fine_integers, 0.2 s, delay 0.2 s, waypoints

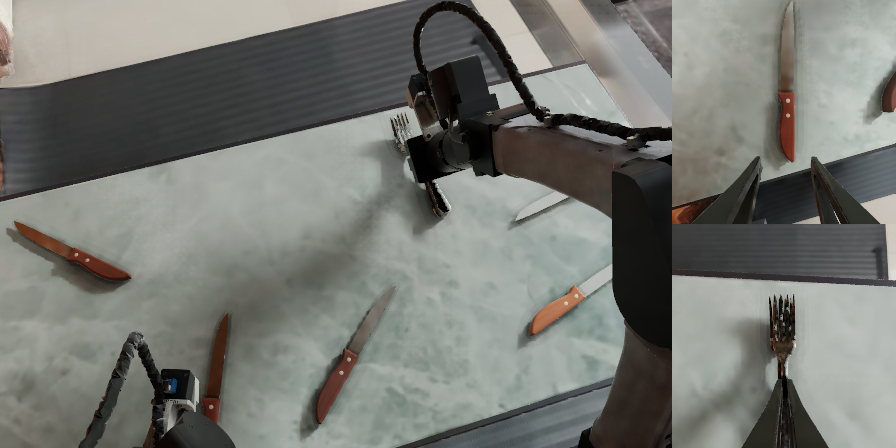R 482 -282 38, 50 4 -86, 6 -100 -1, 7. L 158 130 62, 33 -11 -94, -32 -95 0, 52. Camera 91 -22 701, 43 -13 -89, -29 -96 0
48173,-28209,3750,-30038,-857,-8100,700,15783,12989,6162,30040,-4884,5305,5158

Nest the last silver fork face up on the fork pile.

48338,-28066,3952,-30003,-724,-8204,0,17208,12290,2341,30095,-4978,5264,5178
